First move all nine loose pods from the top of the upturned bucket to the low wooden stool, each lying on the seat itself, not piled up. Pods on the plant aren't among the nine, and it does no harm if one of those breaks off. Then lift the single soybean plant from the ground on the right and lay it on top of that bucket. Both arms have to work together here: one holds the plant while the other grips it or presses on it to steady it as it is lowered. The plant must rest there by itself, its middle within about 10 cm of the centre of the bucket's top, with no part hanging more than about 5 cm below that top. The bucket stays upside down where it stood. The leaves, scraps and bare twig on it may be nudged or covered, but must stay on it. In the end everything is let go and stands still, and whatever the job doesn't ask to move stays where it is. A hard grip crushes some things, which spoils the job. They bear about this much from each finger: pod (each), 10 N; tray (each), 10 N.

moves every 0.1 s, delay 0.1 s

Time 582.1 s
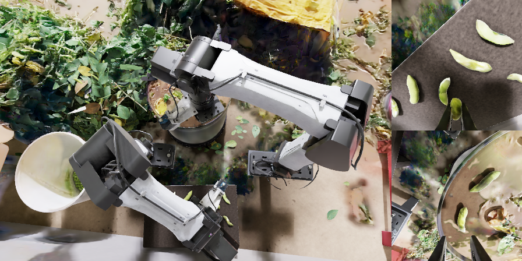C577 R498649296502600499449501586030 L498689224501600502580500441012

R500505506 L503505486499505501500
R500504506 L503505486499505501500
R500503505 L502503489499505501500
R500501504 L501502491499504501500
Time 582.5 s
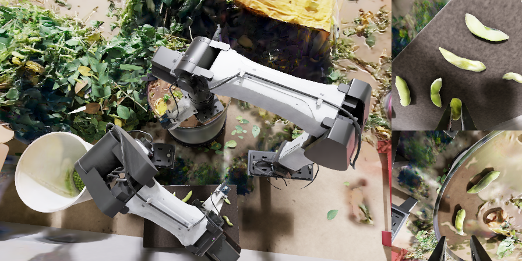C577 R498651297501600499449501586030 L499691222501600502579500439012

R501501503 L500500493499504501500
R501500503 L499500493499503501500
R501500503 L499500493499503501500
R501500502 L499501493499503501500
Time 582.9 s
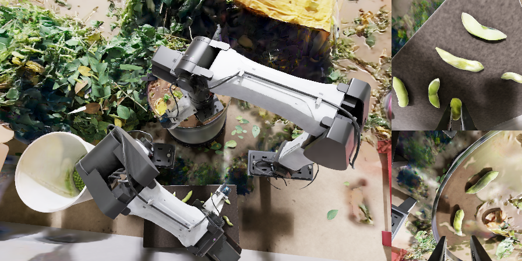C577 R498651298501600500449501586030 L499691222501600501579500438012

L499501494
L499501497
hold
hold
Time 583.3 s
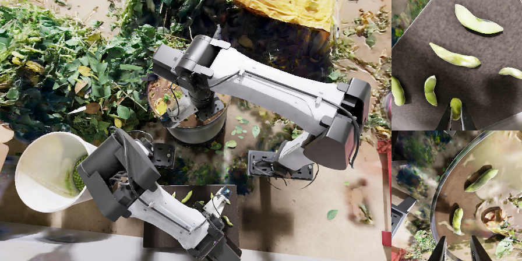C577 R498651298501600499448501586030 L499691221500600501577500437012

hold
hold
R499509498500502500500 L499509499
R499517496500503500500 L499517497
R499521496 L499519497
